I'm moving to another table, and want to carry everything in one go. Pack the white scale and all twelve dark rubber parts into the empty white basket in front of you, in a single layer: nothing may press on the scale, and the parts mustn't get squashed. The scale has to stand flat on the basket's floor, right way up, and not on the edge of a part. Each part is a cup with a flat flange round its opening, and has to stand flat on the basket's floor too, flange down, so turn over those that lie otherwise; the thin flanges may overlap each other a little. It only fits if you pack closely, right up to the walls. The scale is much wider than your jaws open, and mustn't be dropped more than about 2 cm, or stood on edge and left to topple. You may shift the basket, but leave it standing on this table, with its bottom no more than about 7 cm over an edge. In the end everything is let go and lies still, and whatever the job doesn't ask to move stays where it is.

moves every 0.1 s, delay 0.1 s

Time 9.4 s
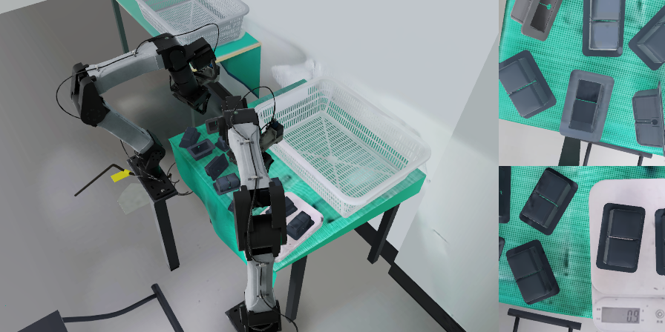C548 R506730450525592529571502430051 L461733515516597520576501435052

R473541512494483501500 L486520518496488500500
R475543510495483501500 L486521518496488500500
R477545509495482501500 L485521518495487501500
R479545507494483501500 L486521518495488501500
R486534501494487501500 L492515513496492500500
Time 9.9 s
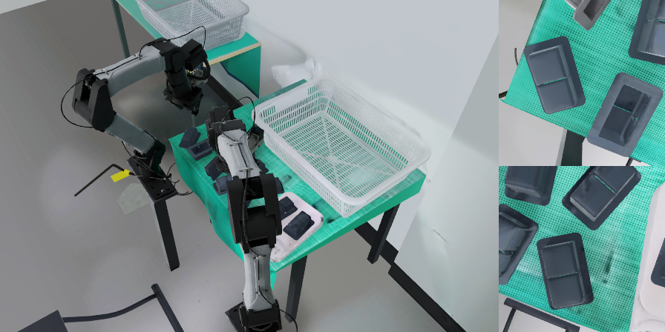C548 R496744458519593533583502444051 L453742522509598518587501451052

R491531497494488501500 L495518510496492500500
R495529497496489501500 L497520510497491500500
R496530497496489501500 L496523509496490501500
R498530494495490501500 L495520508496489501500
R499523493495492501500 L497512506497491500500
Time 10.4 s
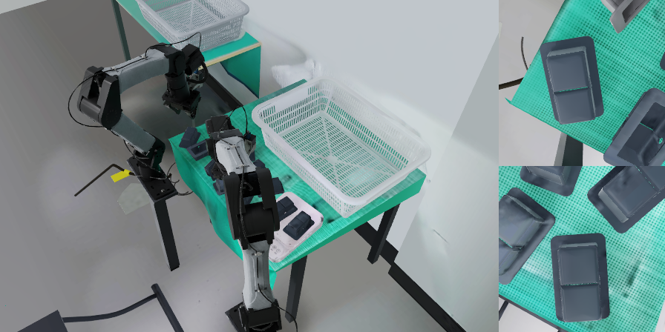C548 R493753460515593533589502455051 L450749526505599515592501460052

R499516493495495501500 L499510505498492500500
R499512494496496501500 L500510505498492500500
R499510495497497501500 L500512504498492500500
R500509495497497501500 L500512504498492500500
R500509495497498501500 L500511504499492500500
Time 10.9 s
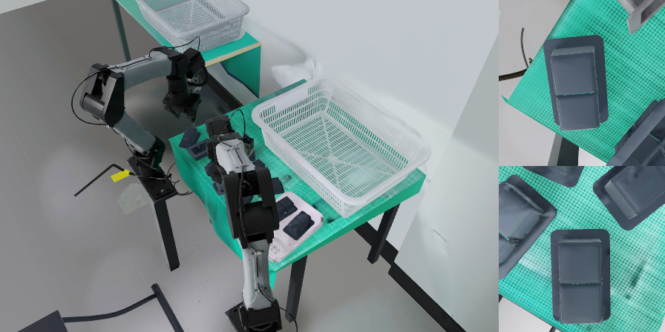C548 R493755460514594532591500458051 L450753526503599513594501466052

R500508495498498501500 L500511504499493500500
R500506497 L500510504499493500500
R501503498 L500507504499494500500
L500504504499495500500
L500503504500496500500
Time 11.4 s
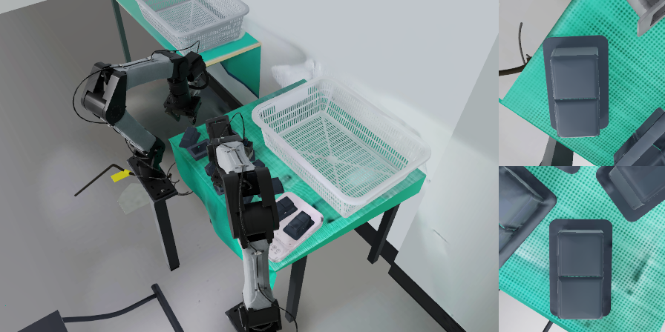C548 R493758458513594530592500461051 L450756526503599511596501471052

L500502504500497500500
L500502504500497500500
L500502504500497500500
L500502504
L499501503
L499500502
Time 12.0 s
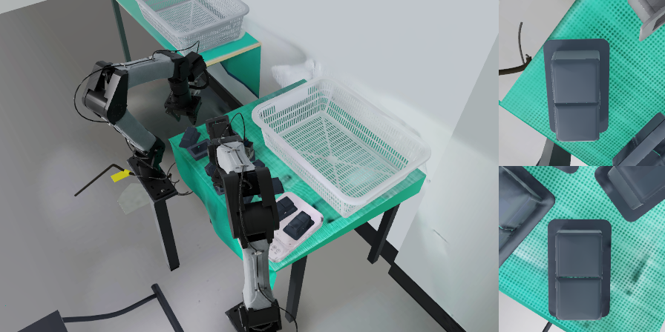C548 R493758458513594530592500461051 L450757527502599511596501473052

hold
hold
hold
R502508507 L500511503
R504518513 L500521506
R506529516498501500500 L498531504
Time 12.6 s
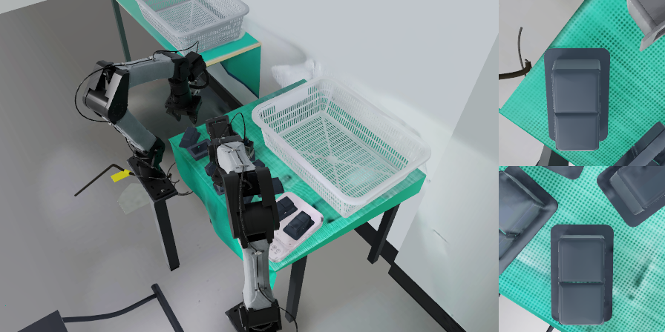C548 R493758460512594532592502460051 L450759529503599513597500474052

R506537514496501499500 L497534503
R504536512497500500500 L498532502
R503532511 L498531500498502501500
R502527506 L498525499498502501500
R502526502497499500500 L498519498498502501500
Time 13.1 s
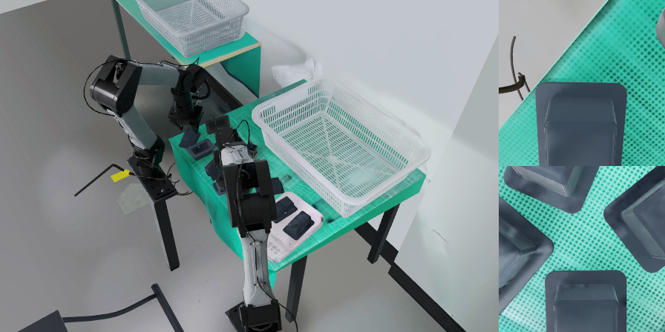C548 R496770467513594533591502458051 L450772531503599513597500476052

R501521501497499500500 L499514498499503501500
R501519501497499500500 L500512498499503501500
R500514500497499500495 L499508497499503501495
R500511499497499500495 L499505497499503501495
R499508499498499500491 L500502498499503500491
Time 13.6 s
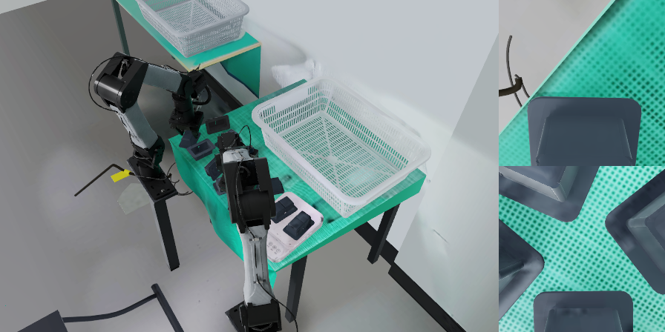C548 R496775468513594531591501459048 L450777531502599512597501477048

R499506499498499500491 L500502498499503500491
R499506499498499500491 L500502498499502500491
R499506499498499500491 L500501498499502500491
R499505499499500500491 L500501498499502500491
R499504500499500500491 L500501498500502500491
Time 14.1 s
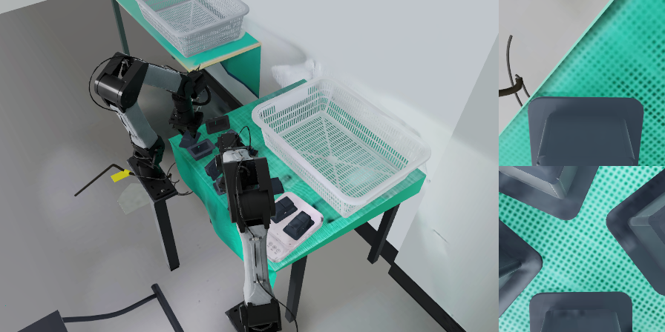C548 R496776468513594531591501459034 L450777531502599512597501476034

R499504500499500500495 L500501498499502500495
R499504500499500500495 L500501498499501500495
R500496497501500500495 L502494501503501498495
R502488494503500501506 L504487504506500496506
R504471494504500501500 L505476505508500495500
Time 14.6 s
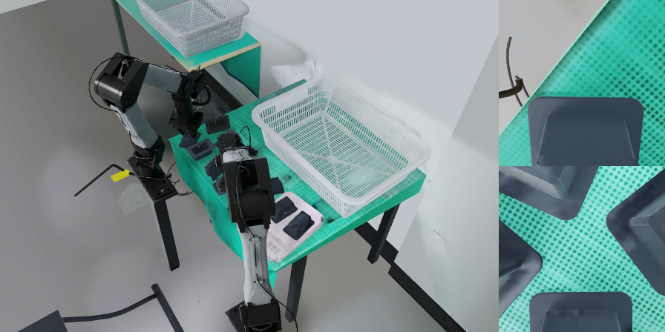C548 R496776468513594531591501459034 L450777531503599512597501474034

R505453494504500501500 L506466507509499494500
R505430498505502500500 L506451504507501495500
R504409508509504500500 L507435506506502496500
R501420517513504501500 L511445511508502495500
R503418516513507500500 L511442513508505496500
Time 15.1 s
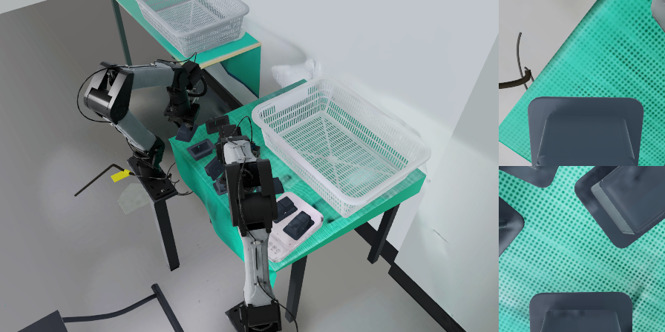C548 R498764463513596525591498459034 L449764530505599516596500473034

R506417508508510499500 L507437507504508499500
R523415509509513498500 L517426508505511499500
R539422513511514497500 L528424509506513498500
R551450508508513496500 L536446504505512499500
R553470506507511496500 L540465502505510498500
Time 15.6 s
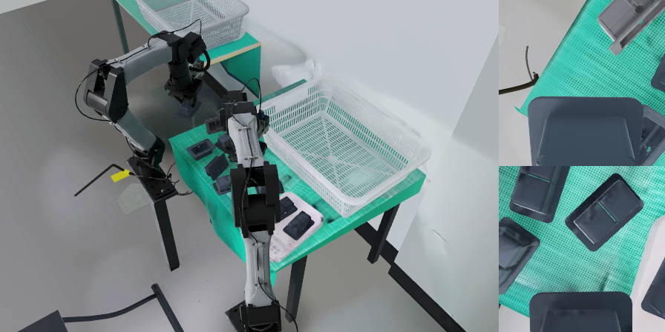C548 R504737466516595527586499450034 L454740531506598516592500461034

R549483502505508496500 L541477499504507499500
R535485501504505496500 L530482500504502499500
R534485501504504496500 L531485500504500498500
R538485502505504495500 L535487500505500498500
R544485503505504495500 L542488499504502498500
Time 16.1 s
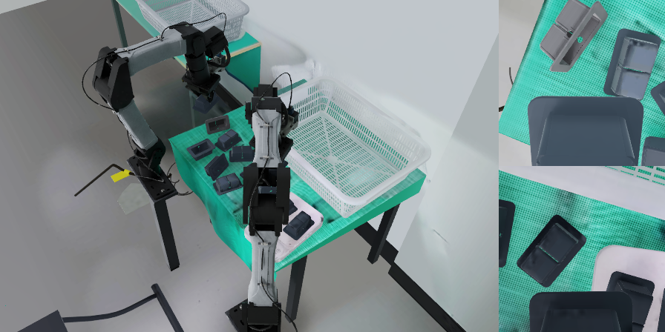C548 R521735466521594526580499440034 L468735530508598516586502448034

R537486502505503496500 L534488501504500497500
R537487502504503496500 L535487502505500496500
R538486503504503496500 L539486501505500496500
R542486504504504495500 L547487500505502496500
R535485504505503496500 L537489501505500496500
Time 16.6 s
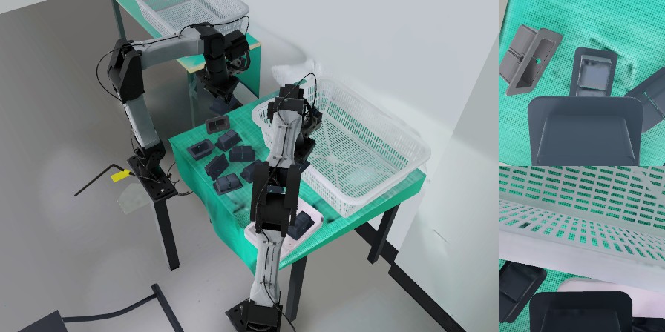C548 R537735466525593525576497435034 L482735528508598516582503442034

R535484504505503496500 L537489501505500496500
R538483504505503496500 L540487500505501496500
R543483504505504496500 L547487499504503496500
R535484503505503496500 L537489500504501496500
R534484503505503496500 L536489499504501497500
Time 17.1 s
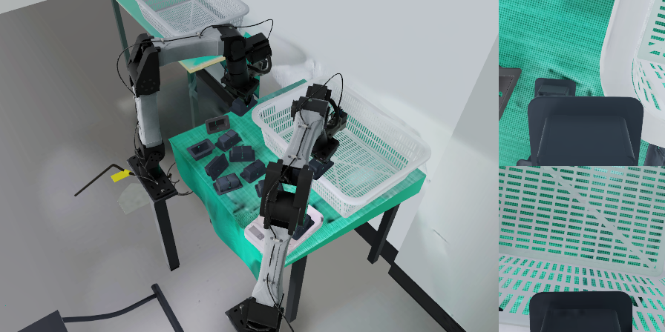C548 R554736467529593524571496430034 L497736527510598517577504437034

R536483504505503496500 L540488499504502496500
R541483505505503496500 L546488497504503496500
R535485502505503496500 L535491497503502498500
R530493500502503497500 L535491496503502498500
R529499502501504498500 L539489496503502497500
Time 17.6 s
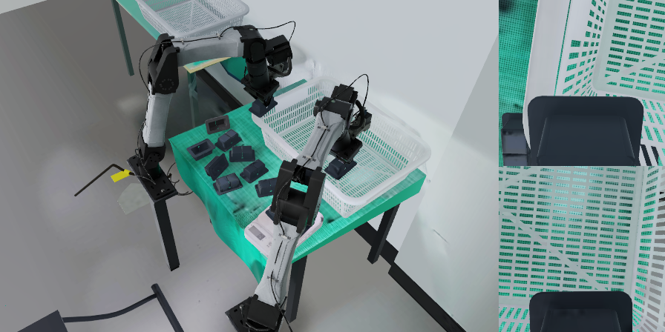C548 R569736467533591524567496426034 L512736526512598518573504432034

R531505503500505499500 L546490495504504497500
R524502500500504499500 L534491496503502498500
R515509498498504500500 L527500496502503500500
R506514499497504501500 L525507497502504502500
R503523499495505501500 L528513497502506503500
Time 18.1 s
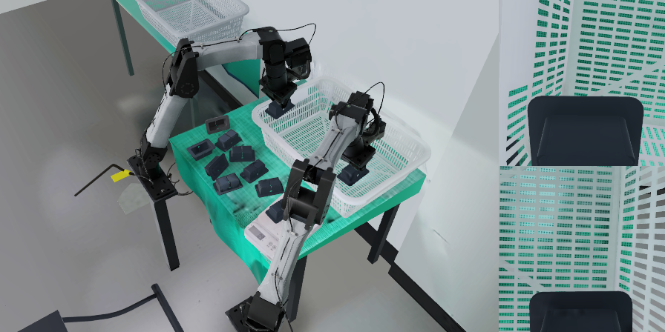C548 R578744467532593518563493423034 L526737524513598518569504428034

R502518498496505501500 L523512496502505503500
R504514496498504499500 L513518497501505504500
R505510494501504498500 L506520499501505505500
R504510492501503497500 L501524499500505506500
R503504490501503497500 L501527500500505507500
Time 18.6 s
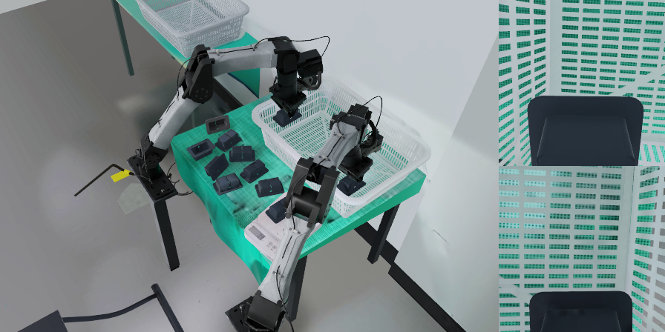C548 R578759467528595511562490422034 L531746524507598516563508423034

R504490493503503496500 L500521499500503506500
R505478495504503495500 L500517500501502503500
R505472498505502495500 L500514501
R506470499506502495500 L498512501
R506469499506502495500 L498506501
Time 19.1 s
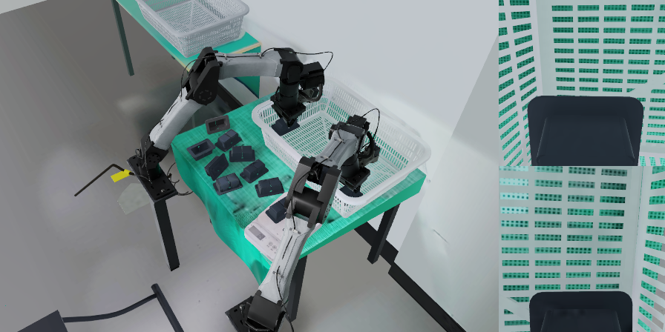C548 R578766465527596508562489422034 L530756524501599515559511420034

R505469499505502495500 L499502502
R504470500505502495500 L500498503502500498500
R503477500504502496500 L499496503502499497500
R502488500502501498500 L499496504502499497500
R501498499 L499493504502499497500
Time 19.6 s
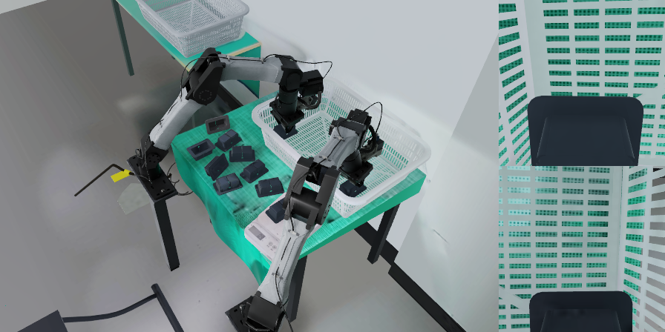C548 R579758465531594512561490421034 L529762524499599514558512419034

R500503500 L501487504502499496500
R499503500 L502484503502498496500
R500503500 L503484503502498495500
R500503500 L503484503502498495500
R500503500 L502484503502499496500
R500503500 L502484503502499496500
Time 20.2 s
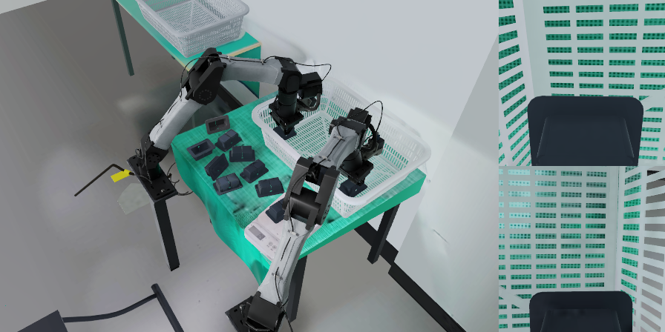C548 R579757465532594513560490421034 L529763524499599514558512419034

R500503500 L502488502502499497500
R500503500 L501492502
R500503500 L501497501
R500502500
R500502500
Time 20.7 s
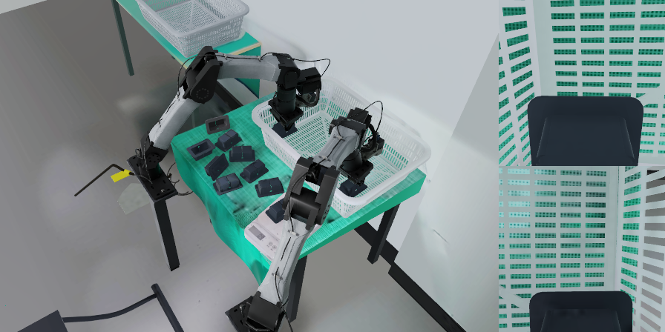C548 R579757465531594512560490421034 L529760524502599515558511420034

R500502500
R500502501
R500502501
R502512500501500499500 L501510502499499500500
R504523500 L500521503
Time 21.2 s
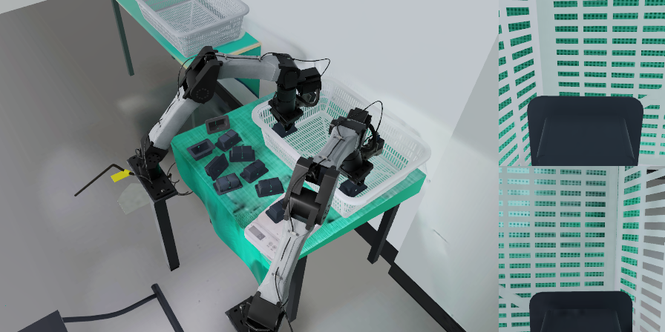C548 R579757465532594513560491421034 L529760525502599516559512420034

R502531496500500499500 L499529503499498501500
R501529494 L492536501498498504500
R499525493 L492534500498499505500
R500521494 L491535500498500505500
R500521493 L491535500498500505500
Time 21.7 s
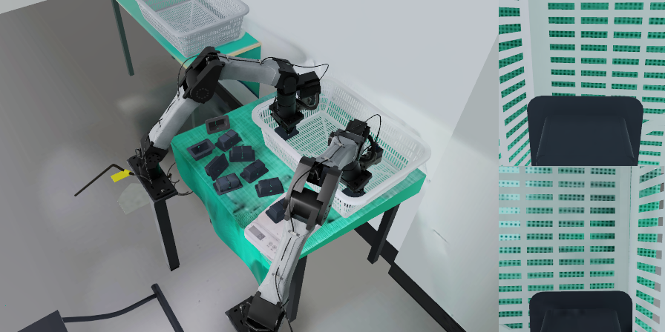C548 R581767465533593515560492420034 L531765526505598517561510421034

R500521493 L489538500498500506500
R499516494 L489532500498500506500
R498510495 L490527499497500506500
R498507497 L491523499497500506500
R499506497 L492523498498501505500
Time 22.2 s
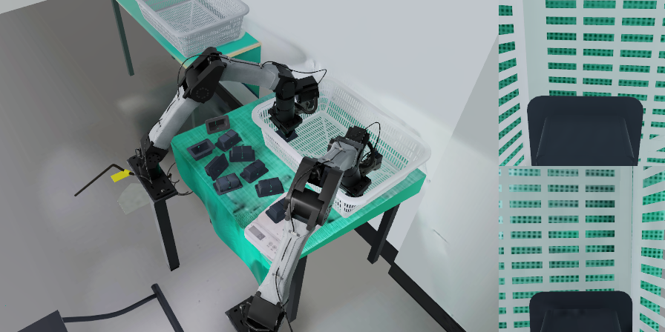C548 R581772464533593515559492420034 L530769527505598517561510422034

R499506497 L492523498498501505500
R498506497 L491523497497501506500
R499505497 L492519497498501505500
R499503498 L495514498498501504500
R500501499499500500514 L497507498499501502514
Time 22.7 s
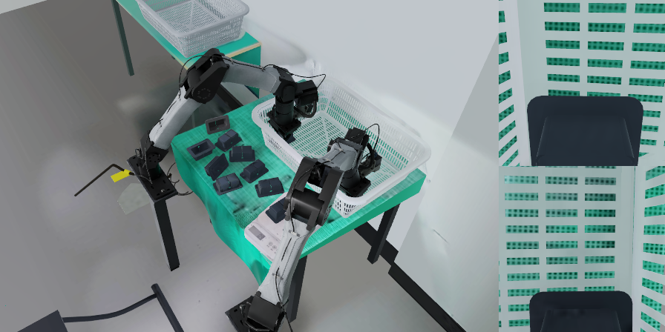C548 R581773463533593514560491420034 L528774526502599516561512422034

R500501500500500500513 L500502499499501500514
R500501500500500500508 L501499500499500500508
L501499500
L501499499
hold
L503490500501500497500
L505481501502500495500
L506466501503500492500
L508452501504500488500
L508450501504500487500
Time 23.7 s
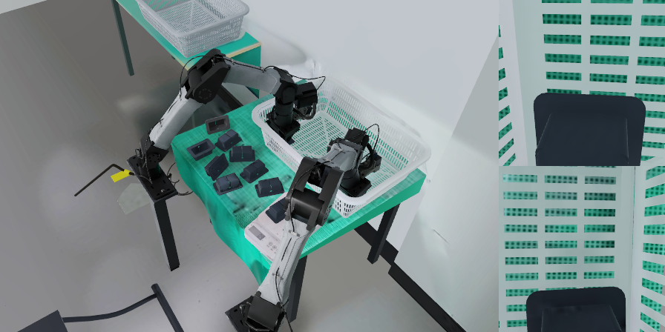C548 R581773463533593514560491421046 L528774526501599516561511422047

R500493501501500499500 L507443501504501487500
R501486502503500498500 L506443500503501488500
R502481503504500498500 L506443500503501489500
R502463505507500496500 L507428498503503489500
R503445506511500494500 L508415497504504488500
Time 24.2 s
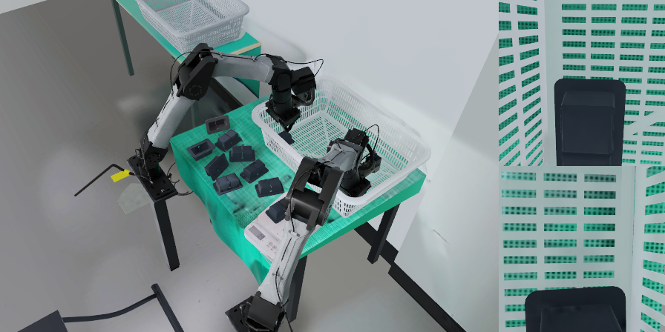C548 R581774463533593514560490421046 L529760527510598518561508421047

R503446506510500494500 L509429497504504488500
R496441504510500494500 L499444489504504488500
R488444500509500495500 L484458478503505491500
R483445497508500496500 L474465473502505494500
R474446495507500497500 L473474468502506493500
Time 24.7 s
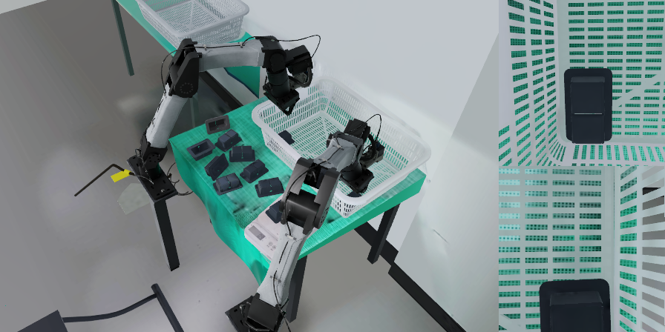C548 R580760463537591520560494420046 L527742525517596520559506420047

R467449495506501498500 L472485467502505493500
R462454493505501500500 L469494467501504495500
R471462495505502499500 L476495475501503496500
R472463494505502499500 L477495476501502495500
R469462491504502500500 L475496474501501494500
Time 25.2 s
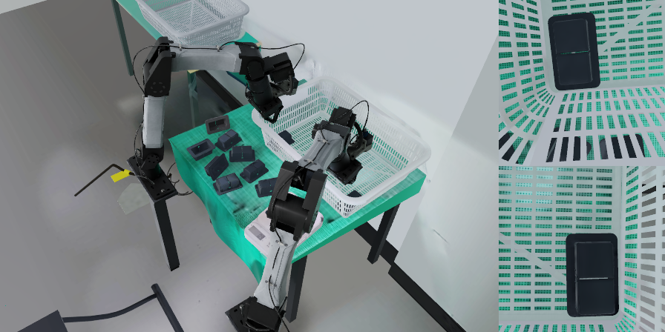C548 R569748460537590523561495421046 L516741514522596519553505416047

R464459489505502500500 L469497470501501494500
R472462493506502499500 L477493477501500494500
R470465492506503499500 L477494479502500494500
R466470489505503500500 L475498478502500494500
R459471487505502500500 L469501473502500495500
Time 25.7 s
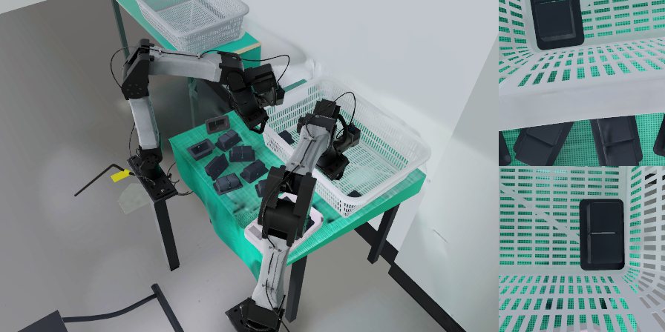C548 R558739457536591522561495421046 L505743503525595517550503413047

R468472490506502500500 L477497481502499495500
R468478489506503500500 L478497482503499494500
R465485486504503500500 L474500480503499494500
R457490483503503500500 L469502475503500495500
R466488488504503500500 L478498483502498494500
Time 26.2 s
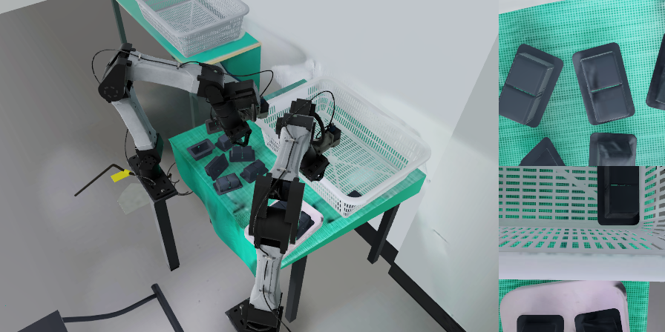C548 R543736453535591523562496422046 L494745493528595517546503411047

R469491487505504500500 L478500484502497495500
R468495486505504500500 L473503482502498495500
R461500484505503500500 L468504478502499495500
R470496489506503500500 L475501486502497495500
R472499490506504500500 L476505487502496495500
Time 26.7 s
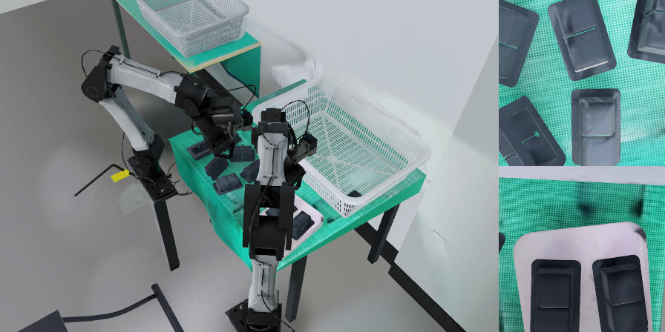C548 R528739447534591522563495422046 L484747483532593516542502409047

R473502491506505500500 L476509486502497496500
R471504490506504501500 L474511485502497496500
R475502492506504501500 L479508489502496495500
R485496495506504500500 L487504496501495495500
R492497498506503500500 L494506502501495495500
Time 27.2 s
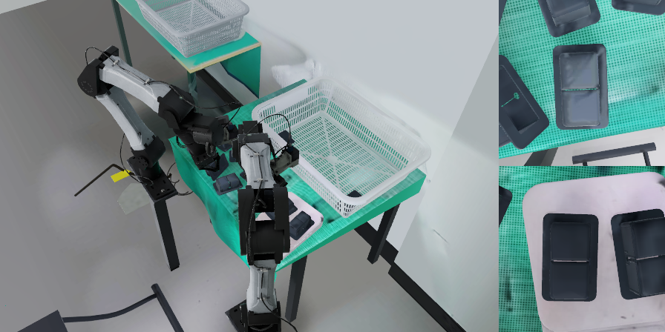C548 R518745443534592521562495422046 L475752475534593516539502408047

R497499500506503500500 L497509504502497495500
R498501499505502500500 L499510503502498495500
R497500499505502500500 L500508503501499496500
R497499499505501500500 L501506503501499495500
R497498500504501500500 L501505502501499496500
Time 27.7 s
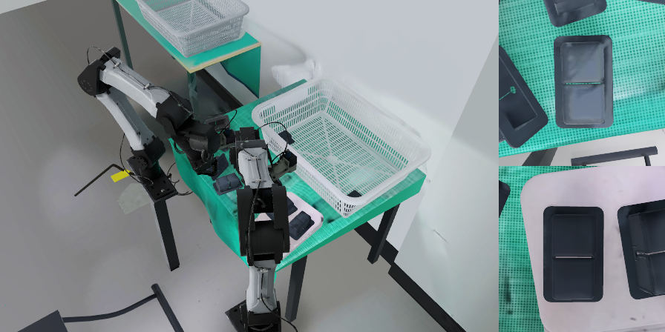C548 R517750443534591522561497421046 L473756475534592518541502409047

R497497500504501500500 L500505502501499496500
R497497501504501500500 L501505502501500496500
R497497500504501500500 L500505502501500496500
R497495500504501500500 L500501502501500496500
R497493500504501500500 L501499502501500496500
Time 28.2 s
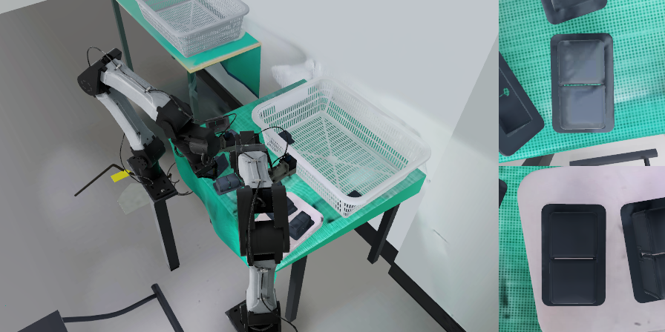C548 R517752443534591523561497420046 L473760475535592517541502409047

R497491501504501500500 L501497502501499496500
R497490501504501500500 L501497502501500496500
R497490501504501500500 L501497502501500496500
R497491501504501500500 L501498502501499497500
R499492501
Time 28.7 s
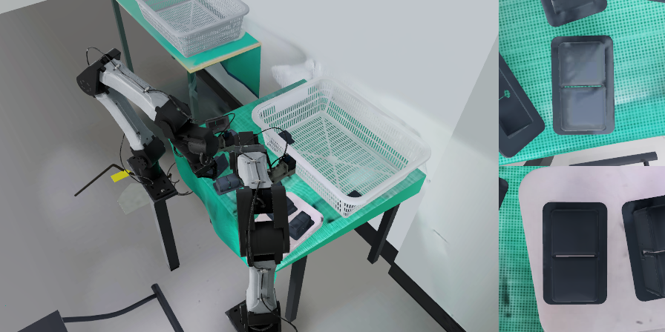C548 R516752443534591524560498420046 L473759475537591518541501409047

R499496500
R500498500
hold
hold
hold
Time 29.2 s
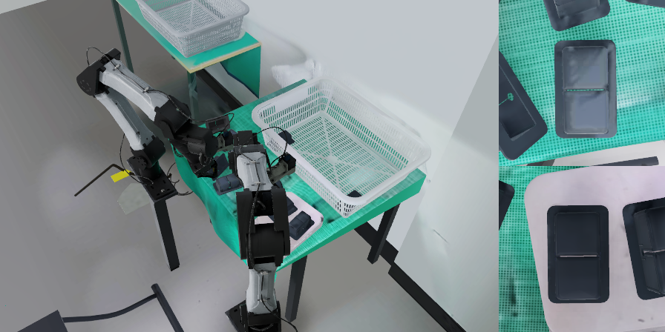C548 R516751443535590526560500420046 L473759476538591519542502409047

R504510504500499500507 L505510501500500500507
R508520507500500500507 L509520502500500500507
R511530507 L510529505
R514537505495499500500 L509534508502500504500
R515542503493498500500 L508533509502501505500
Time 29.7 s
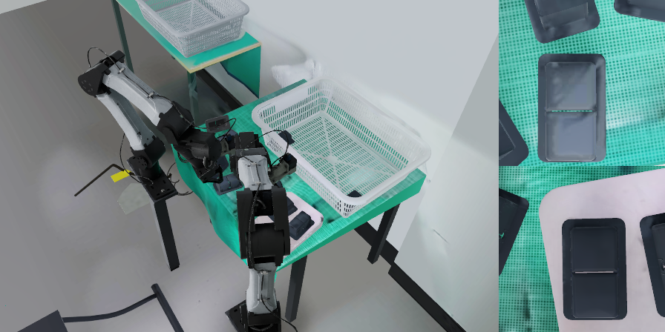C548 R517753447535589531559505419052 L478765475541589518543498410053

R514543502492498500500 L506531508502502505500
R510537500493497501500 L504526506501503505500
R507532499493497501500 L502521505501503505500
R505527498493498501500 L501517504500503505500
R505526499494498501500 L501515503500503504500
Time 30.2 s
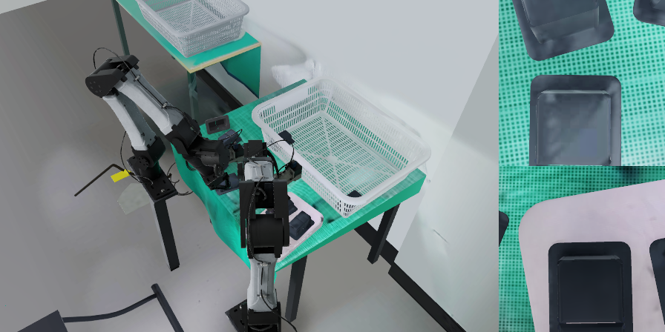C548 R522763449536589530559503419052 L481775478540589520544500410053

R504522498494498502495 L499511501500503504495
R503519496494498502495 L497507501500502504495
R501516495495498502491 L498505500499502503491
R501516496495498502491 L498504500499501503491
R501515496495498502491 L498504500499501503491
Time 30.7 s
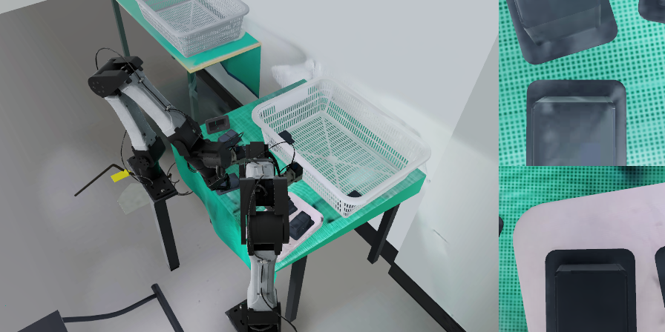C548 R522765450536589529559503419043 L482777478540590520543501410044

R501515496495498502491 L498504500499501503491
R500513497496499502491 L498504500499501503491
R499508497497499501491 L499503499499501502491
R499507498498499501491 L499502499500501502492
R499507498498499501495 L499502500500501502495
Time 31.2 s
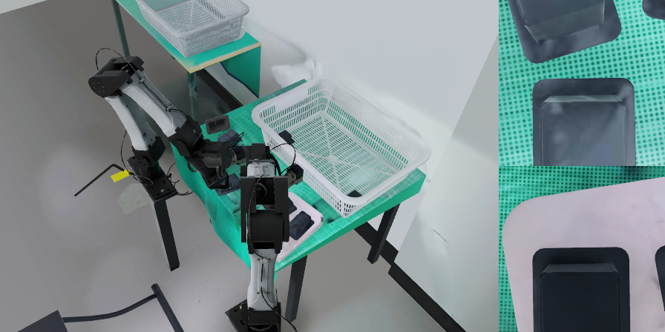C548 R523767449535590528560502420033 L482777479539590519543501410034

R499507498498499501495 L499502500500501502495
R500494500501499501495 L503494499499501498506
R500482502505500501506 L506486497497501494500
R502463502505500501500 L506472499497501492500
R504443502504500500500 L506459501497500491500
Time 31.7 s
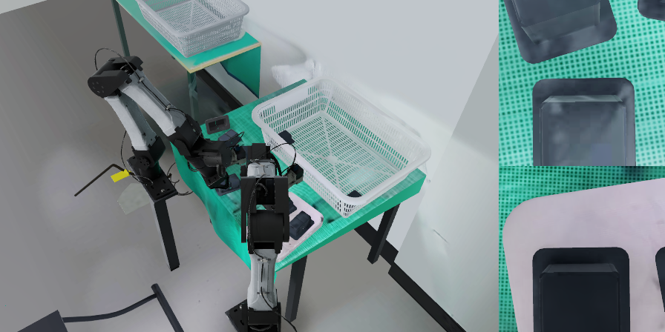C548 R523767449534590527560501420033 L482776478540590517542499409034

R504420507506500499500 L507442502498499493500
R503428517512500498500 L512450499498499493500
R502423516512501498500 L515442498498498492500
R514426512507501497500 L509436500500497496500
R527421519508501496500 L511422500500496495500
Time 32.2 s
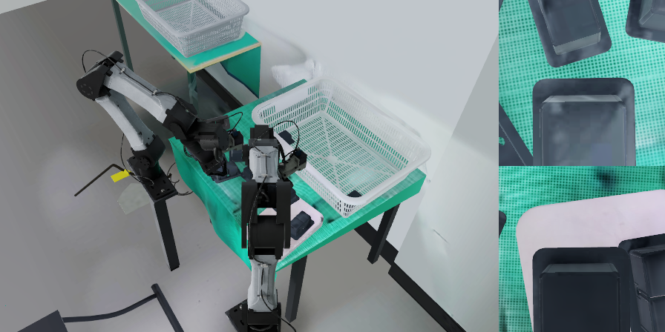C548 R524749448533592522561497421033 L480761480538591517542500409034

R538440523509501496500 L521426504500495492500
R541465521505500496500 L524440510500494493500
R541483517502499496500 L523453516502494497500
R528487512501498496500 L517466513502497497500
R528483513503498496500 L522474516502499497500
